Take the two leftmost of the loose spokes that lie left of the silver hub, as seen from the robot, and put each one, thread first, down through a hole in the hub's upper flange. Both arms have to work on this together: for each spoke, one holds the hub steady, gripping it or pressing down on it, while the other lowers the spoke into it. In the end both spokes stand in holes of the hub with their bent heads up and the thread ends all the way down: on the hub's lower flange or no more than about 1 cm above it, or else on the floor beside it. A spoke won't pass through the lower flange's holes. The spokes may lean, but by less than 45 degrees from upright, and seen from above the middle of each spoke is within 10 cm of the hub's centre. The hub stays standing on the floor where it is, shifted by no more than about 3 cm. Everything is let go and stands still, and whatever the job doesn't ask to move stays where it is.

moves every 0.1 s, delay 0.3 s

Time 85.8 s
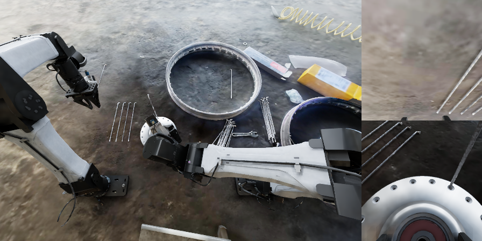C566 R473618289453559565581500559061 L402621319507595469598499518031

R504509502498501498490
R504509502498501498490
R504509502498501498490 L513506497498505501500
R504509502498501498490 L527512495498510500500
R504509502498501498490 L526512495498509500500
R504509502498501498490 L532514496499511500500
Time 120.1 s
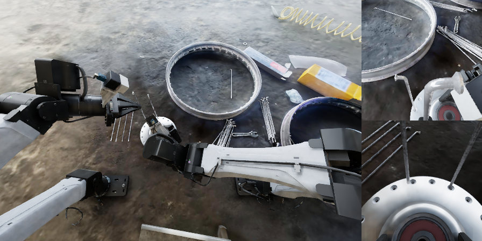C566 R473618289453559565581500559061 L464586299583549526530499405002

R504509501499501497490 L499503503
R504509501498501497490 L499501503
R504509501498501497490 L499501503
R504509501499501497490 L498501503
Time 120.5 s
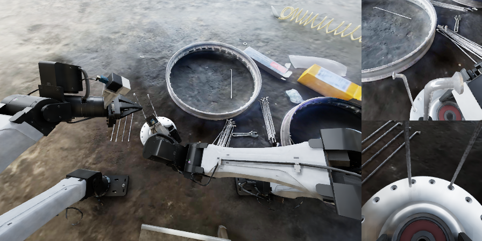C566 R473618289453559565581500559061 L465588300583548526531499405002

R504509501499501497490 L498501503
R504509501498501497490 L499501502
R504509501498501497490 L499501502
R504509501499501497490 L499501502
R504509502499501497490 L499501502
R504509502498501497490 L499501502
R504509501498501497490 L498501503
R504509501499501497490 L498501503
R504509501499501497490 L498502503
R504509502498501497490 L498504503
R504509502498501497490 L498504503
R504509501499501497490 L499503503
R504509501499501497490 L499502503
R504509502499501497490 L499502503
R504509502498501497490 L499502503
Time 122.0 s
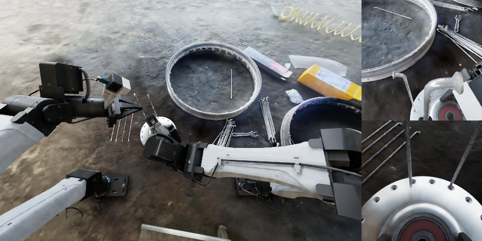C566 R473618289453559565581500559061 L465588300584548527531500405002

R504509501498501497490 L499502503
R504509501499501497490 L499502503
R504509501499501497490 L499502503
R504509502498501497490 L499502503
R504509501498501497490 L499502503
R504509501499501497490 L499502503
R504509501499501497490 L499503502
R504509501498501497490 L499502501
R504509501498501497490 L499502501
R504509502499501497490
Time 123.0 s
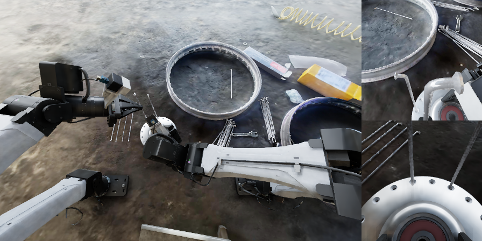C566 R473618289453559565581500559061 L465588300583548527531501405002

R504509501499501497490
R504509501498501497490 L498502501
R504509501498501497490 L497503502
R504509501499501497490 L497504502
R504509501499501497490 L497504502
R504509501498501497490 L497504502
R504509501498501497490 L498504502
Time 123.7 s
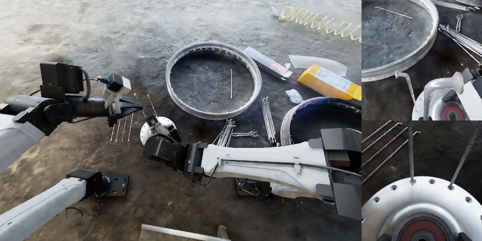C566 R473618289453559565581500559061 L464589300583548527531500405002

R504509502499501497490 L498505502
R504509501499501497490 L498506501
R504509501498501497490 L498505501
R504509502499501497490 L498505500
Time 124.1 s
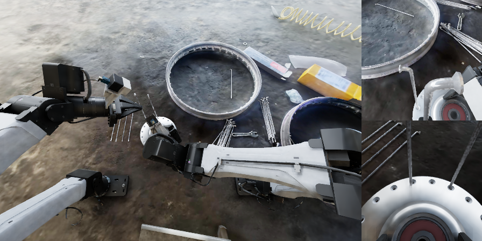C566 R473618289453559565581500559061 L464590301583549527532499405002

R504509501499501497490 L499505500
R504509501499501497490 L499505500
R504509501499501497490 L499505500
R504509501499501497490 L498505500
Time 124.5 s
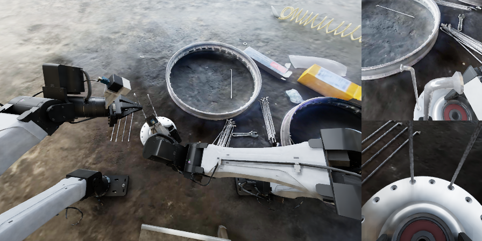C566 R473618289453559565581500559061 L464590301583548528532500405002

R504509502499501497490 L498505500
R504509502499501497490 L499505500
R504509501498501497490 L499505500
R504509501499501497490 L498505500
R504509501499501497490 L498505500
R504509501499501497490 L498505500
R504509502499501497490 L499505500
R504509501499501497490 L499505500
R504509501499501497490 L501505500
R504509501499501497490 L500506500
R504509501498501497490 L500507501
R504509501499501497490 L499507501
R504509501499501497490 L499507500
R504509501499501497490 L499507500
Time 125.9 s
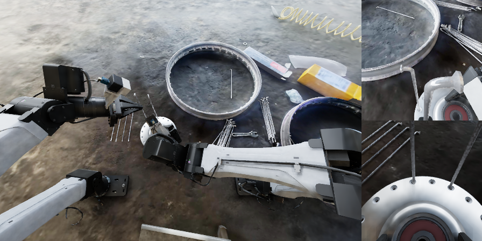C566 R473618289453559565581500559061 L464590301584547528531500405002

R504509501499501497490 L499507500
R504509501499501497490 L499506500
R504509501499501497490 L499506500
R504509501499501497490 L500506500
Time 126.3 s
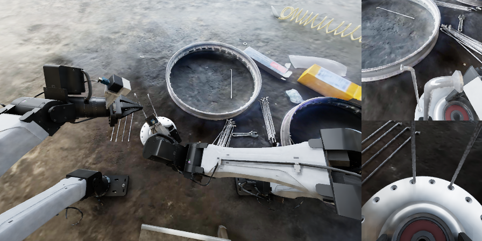C566 R473618289453559565581500559061 L464590301584547528531500405002

R504509501499501497490 L499506500
R504509501499501497490 L499506500
R504509501499501497490 L499506500
R504509501499501497490 L499505500
R504509501499501497490 L498505500
R504509501499501497490 L498505500
R504509501499501497490 L499506500
R504509501499500497490 L499503500
R504509501499501497490 L499500500
R504509501499501497490 L498497500
R504509501499501497490 L498494500
R504509501499501497490 L499492500
R504509501499500497490 L500490499
R504509501499501497490 L500491499
R504509501499501497490 L501490499
R504509501498501497490 L501490499
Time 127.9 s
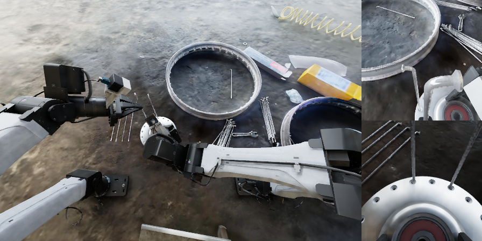C566 R473618289453559565581500559061 L464590302583548528532500405002

R504509501498501497490 L501490499
R504509501499501497490 L501490499
R504509501499501497490 L501490499
R504509501499501497490 L501490499
R504509501498501497490 L501491499
R504509501498501497490 L501492499
R504509501498501497490 L501494499
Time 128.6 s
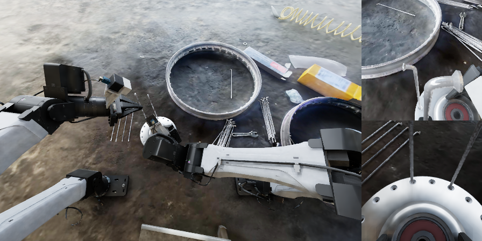C566 R473618289453559565581500559061 L464590302583549528532500405002

R504509501498501497490 L502494499
R504509501498501497490 L502494500
R504509501498501497490 L502493500503501498498
R504509501498501497490 L502493500503501498498
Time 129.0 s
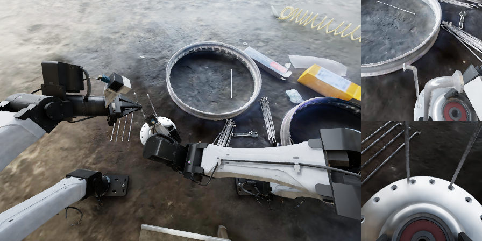C566 R473618289453559565581500559061 L463590301582550528533498406002

R504509501498501497490 L502493500503501498498
R504509501498501497490 L502493500503501498498
R504509501498501497490 L502493500503501498498
R504509501498501497490 L502494500502501498498
R504509501498501497490 L502494501
R504509501498501497490 L502495501
R504509501498501497490 L502495501
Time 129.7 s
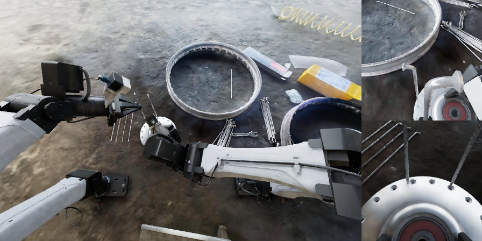C566 R473618289453559565581500559061 L463590301582550528533499406002

R504509501498501497490 L502496501
R504509501498501497490 L502496501
R504509501498501497490 L504492499
R504509501498501497490 L507489498
R504509501498501497490 L506490498
R504509501498501497490 L504495499
R504508501498501497490 L500501501
R504509501498501497490 L499504502
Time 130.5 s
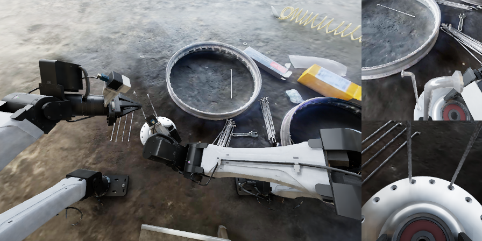C566 R473618289453559565581500559061 L464588301582549528532500405002

R504509501498501497490 L499506502
R504509501498501497490 L498507502
R504509501498501497490 L499507502
R504509501498501497490 L499507501
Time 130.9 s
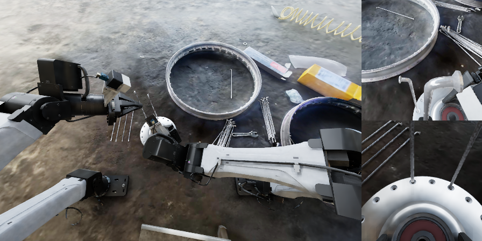C566 R473618289453559565581500559061 L465587301583549528532500405002

R504509501498501497490 L499507500
R504509501498501497490 L499508500
R504509501498501497490 L499508500
R504509501498501497490 L499508500
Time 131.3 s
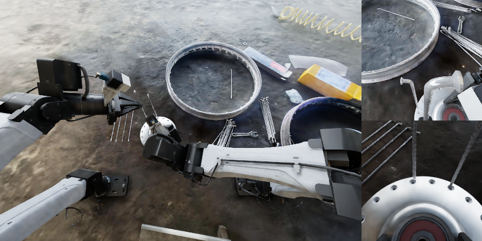C566 R473618289453559565581500559061 L465586301583548528532501405002

R504509501498501497490 L499508500
R504509501498501497490 L499508500
R504509501498501497490 L499507500
R504509501498501497490 L500505500
R504509501498501497490
R504509501498501497490
R504509501498501497490
R504509501498501497490
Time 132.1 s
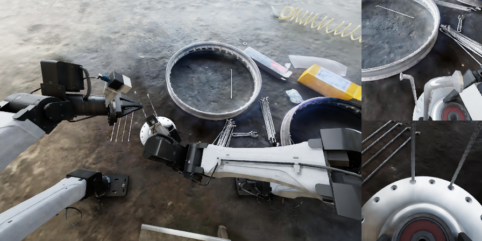C566 R473618289453559565581500559061 L465588301583549527532499405002

R504509501498501497490
R504509501498501497490
R504509501498501497490
R504509501498501497490
R504509501498501497490
R504509501498501497490
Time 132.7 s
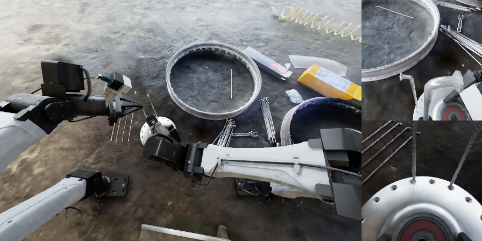C566 R473618289453559565581500559061 L465588301583549527532499405002

R504509501498501497490
R504509501498501497490 L499501500
R504509501498501497490 L498502500
R504509501498501497490 L497503501
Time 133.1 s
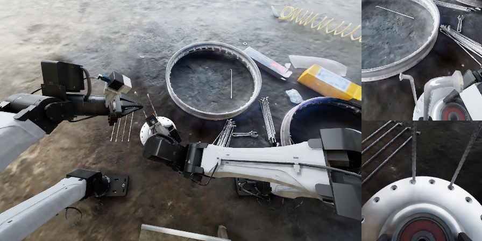C566 R473618289453559565581500559061 L465588301583549527532499405002

R504509501498501497490 L497504501
R504509501498501497490 L498504501
R504509501498501497490 L498505501
R504509501498501497490 L499504501
R504509501498501497490 L499505501
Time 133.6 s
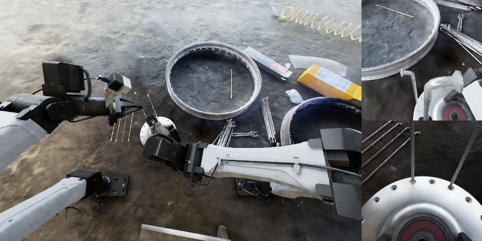C566 R473618289453559565581500559061 L464589301583549527531499405002

R504509501498501497490 L499505501
R504509501498501497490 L499505500
R504509501498501497490 L498505500
R504509501498501497490 L498505500
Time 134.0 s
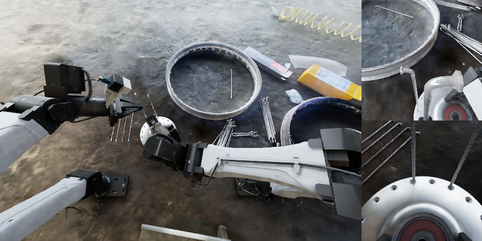C566 R473618289453559565581500559061 L464590301584548527531500405002

R504509501498501497490 L498505500
R504509501498501497490 L498505500
R504509501498501497490 L498505500
R504509501498501497490 L498505500
R504509501498501497490 L498504500
R504509501498501497490 L498504500
R504509501498501497490 L498504500
R504509501499501497490 L499504500
R504509501498501497490 L499504500
R504509501498500497490 L498504500
R504509501498501497490 L497504500
R504509501498501497490 L497504500
R504509501498500497490 L496504500
R504509501498500497490 L496504500
R504509501498501497490 L495504500
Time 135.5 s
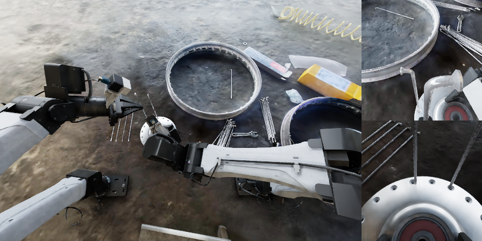C566 R473618289453559565581500559061 L464590302584547527531500405002

R504509501498501497490 L496504500
R504509501498501497490 L496504500499498503498
R504509501498501497490 L496504500499498503498
R504509501498500497490 L496504500499498503498
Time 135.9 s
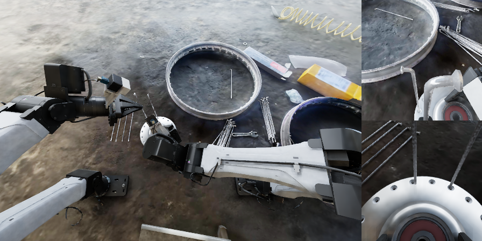C566 R473618289453559565581500559061 L464590302585546526530500405002

R504509501498501497490 L496504500499498503498
R504509501498501497490 L496504500499498503498
R504509501498501497490 L496504500499498503498
R504509501499501497490 L496504500499498503498
R504509501499501497490 L497503500499498502498
R504509501498501497490 L497503500498498502498
R504509501498501497490 L497503500498498502498
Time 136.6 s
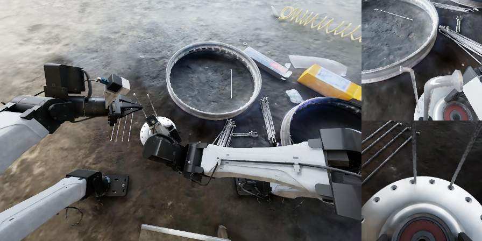C566 R473618289453559565581500559061 L464590301585546526529500404002

R504509501498501497490 L497503500498498502498
R504509501499501497490 L497503500498498502498
R504509501498500497490 L497503500498498502498
R504509501498501497490 L497502500
R504509501498501497490 L498502501
R504509501498501497490 L498502501
R504509501499500497490 L498502501
R504509501499500497490 L498502501
R504509501498500497490 L498502501
R504509501498501497490 L498502501
R504509501498501497490 L498502501
R504509501498500497490 L498502501
R504509501499501497490 L501498500
R504509501498501497490 L501498501
R504509501498501497490 L502504501
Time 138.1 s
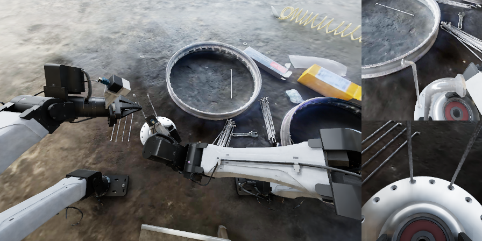C566 R473618289453559565581500559061 L463591301583548527531499405002

R504509501498501497490 L503510501
R504509501498501497490 L504514501
R505509501499501497490 L504514501
R505509501498501497490 L506511501
R504509501498501497490 L506509501502502498498
R505509501498501497490 L507508501502502498498
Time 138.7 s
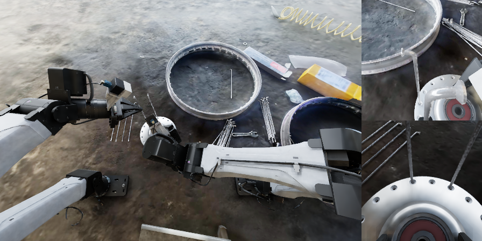C566 R473618289453559565581500559061 L463594302582550528532499405002

R504509501498501497490 L506507501503502498498
R505509501498501497490 L506507501503502498498
R505509501498501497490 L506503501503502497498
R505509501498501497490 L506500501503503497498
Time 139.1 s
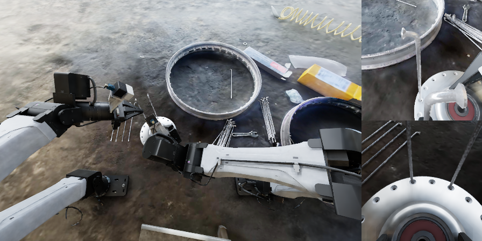C566 R473618289453559565581500559061 L462598302582550528534498406002

R505509501498501497490 L506498501503503497498
R505509501498501497490 L506497501503503497498
R504509501498500497490 L507496501503503497498
R505509501498501497490 L507496501503503497498
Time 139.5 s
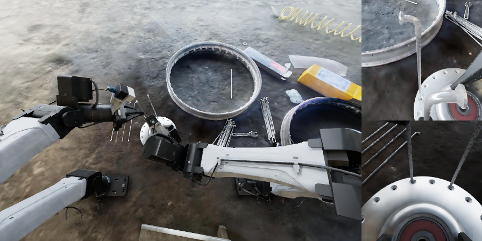C566 R473618289453559565581500559061 L462600302581551528534498406002

R505509501498501497490 L507496500503503497498
R505509501498501497490 L506496501503503497498
R505509501498501497490 L506496501504503497498
R505509501498500497490 L506496501503503497498
R505509501498500497490 L507496501503503497498
R505509501498501497490 L507496501504503497498
R505509501499501497490 L507495500504503497498
R505509501498501497525 L506495501504503497528
R505509501498501497525 L506495501504503497528
R504507501499500498518 L507493500504504496520
R503502499 L510490499504505494500
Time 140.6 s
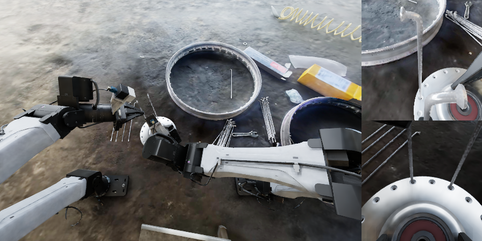C566 R473618289453559565581500559065 L462601302581552529535498406006

R503502498 L511488499504506493500
R503502498 L512488498504506493500
R503502498 L511488498505506493500
R505494495 L498481494505507493500
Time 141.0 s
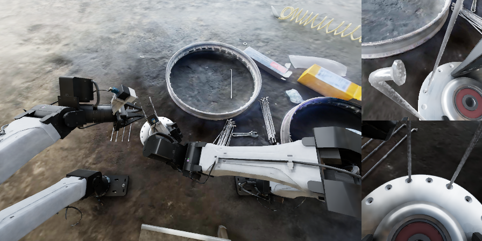C566 R473620290454560565582501557085 L461603302578555530537498407029

R507485492 L485475490505506493500
R508483492 L486472489506507492500
R513473487 L485456486508509491528
R515462481 L483445482509511490528
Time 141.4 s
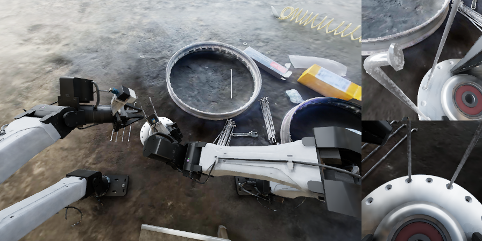C566 R473620290454560565582501557085 L459604302577556530538497408029

R520450471501499500505 L475432481508510489540
R523441464502500502505 L474429478507511489538
R522447470503501502507 L491448478505511488526
R520457480503502502500 L507466481505511488508
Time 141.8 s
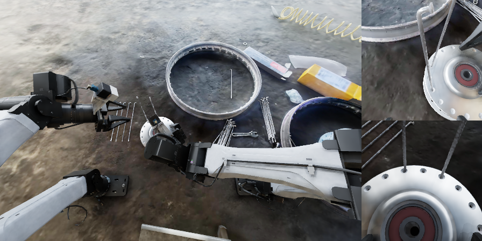C566 R477617287456564563581498558087 L447596300575558532541498409062

R518469489503503501500 L518479486505509488500
R515475492503503500500 L516480496507506489500
R511473492503502502500 L513480503508503489500
R507471493503502504500 L512480505509502489500
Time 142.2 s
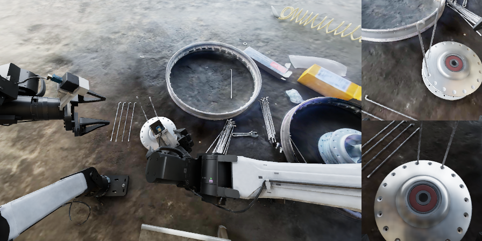C566 R481605277454563562580499560094 L438586296577558528536498407094

R506469494503502505500 L512481507509502489500
R506469495504501505500 L511481507508501489500
R506470495504501505500 L511481507508501490500
R506471496504501505500 L511481507508501490500
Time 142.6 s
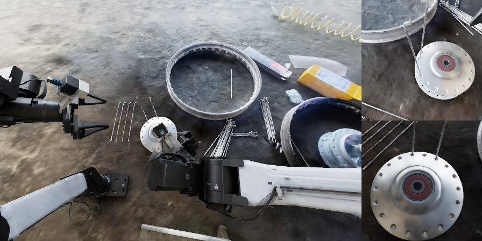C566 R484604275457565563581497559094 L439585294578557525533496406094

R504473497503501505500 L511481508508501490500
R502475498503501505500 L511481508508501490500
R501475499503501505500 L511481508508501490500
R501476499504500505500 L511481508508501490500
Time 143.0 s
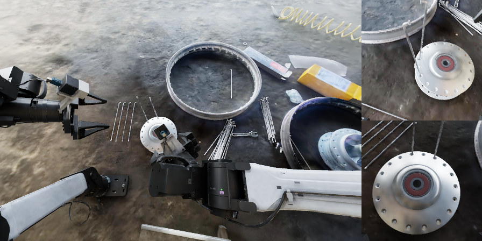C566 R486603273457565563581497558094 L439585293578557525533497406094

R501476499504500505500 L511481508508501490500
R501476499504500505500 L511481508508501490500
R501476499504500505500 L510482507508501490500
R501476499504500505500 L508484507507500491500
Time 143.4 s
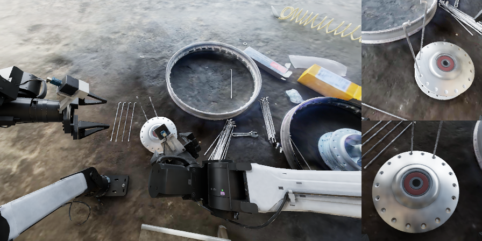C566 R486602273458565563581497558094 L439585293578557525533497406094

R501477499503500505500 L506487506506500493500
R501477499503500505500 L505489505505500494500
R500479500503500505500 L504490505505500495500
R500483500503500504500 L504490504505500495500
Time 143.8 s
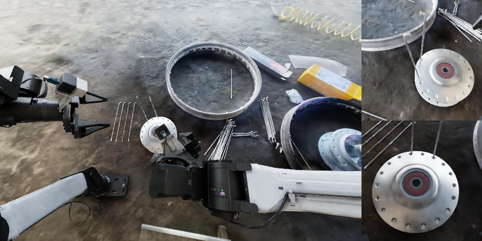C566 R486602273458565563581497558094 L440583294581553526532497405094

R500485500503500503500 L504490504505500495500
R500485500503500503500 L504490504505500495500
R500486500502500503500 L504490504504500495500
R500486499502500503500 L504491504504500496500
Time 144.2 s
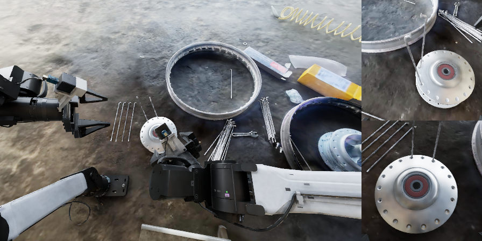C566 R486600273457564564582498558094 L441583294581552527532498405094

R500486499502500503500 L504491504504500496500
R500486499502500503500 L504491504504500496500
R499486499502500503500 L504491504504500496500
R499485499502500503500 L504491504504500496500
R499485499502500503500 L503491503504500496500
R500486500502500503500 L503492502503500496500
R500487500502500503500 L503492502503500496500
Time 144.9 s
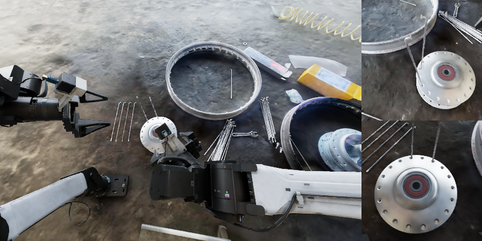C566 R486600273457564564582497558094 L441583295581552527532499405094

R500487500502500503500 L503493502503500497500
R500487500502500503500 L503493502503500497500
R500487500502500503500 L502493502503500497500
R500487500502500503500 L502493502503500497500
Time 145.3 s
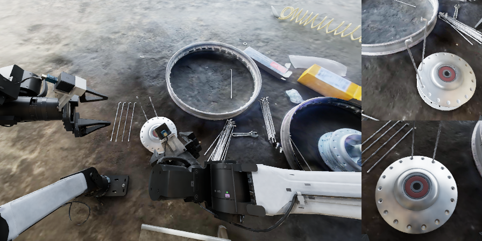C566 R486599273457564564582498558094 L441582295582551527532499405094

R500488500502500503500 L502493502503500497500
R500490500 L503493502503500497500
R500495500 L503494502503500497500
R499498500 L502494501502500497500
L502495501502500498500
L502495501
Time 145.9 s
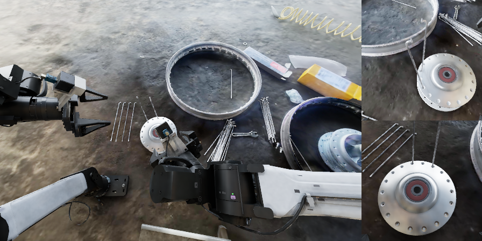C566 R486597273455562565582499557094 L441582295582550527532499405094

L502496501
L502496501
L502496501
L502496501
L502496501
L501496501
L501497501
L500498500
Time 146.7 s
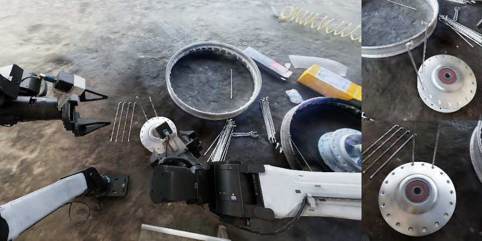C566 R486596273455561565582499557094 L441582295582550528532499405094

hold
hold
hold
hold
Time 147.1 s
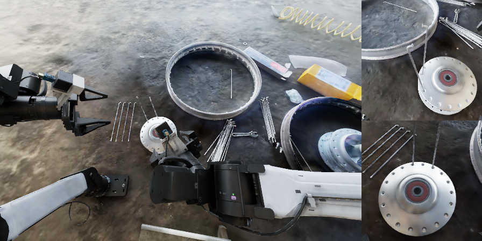C566 R486596273455561565582499558094 L442581295583549528532500405094

hold
hold
hold
hold
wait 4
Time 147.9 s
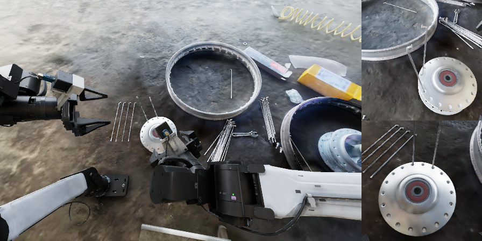C566 R486596273455561565582499558094 L442581295583548528532501405094

done
